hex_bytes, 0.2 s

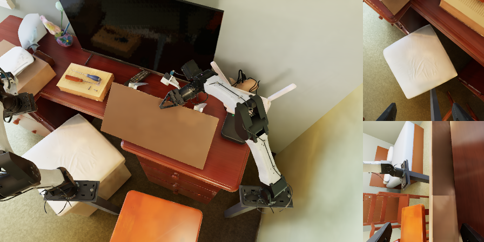R -59 815 502, -84 42 -35, 19 83 53, 80. L -574 724 430, -19 92 35, 94 7 33, 66. Camera 962, 1 88 47, 100 -1 0

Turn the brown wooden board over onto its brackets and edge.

8057F77E97EF82980D2788008008008008008004E2
